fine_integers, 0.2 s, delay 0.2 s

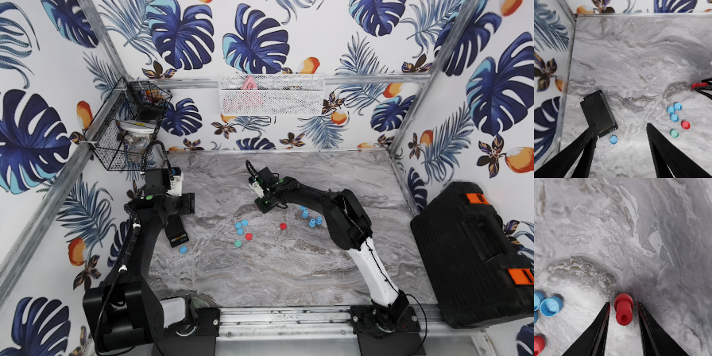R 423 66 28, 33 29 -90, 66 -75 0, 36. L 331 337 190, 58 1 -81, 0 -100 0, 66. Camera -130 45 881, 63 0 -77, -1 -100 -2
42293,6603,2841,-27245,-10315,-6374,3619,33078,33651,18981,-29870,-24,-9578,6639

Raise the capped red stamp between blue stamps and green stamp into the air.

42288,6584,3112,-27231,-10288,-6317,3628,33080,33660,18983,-29872,-37,-9568,6614
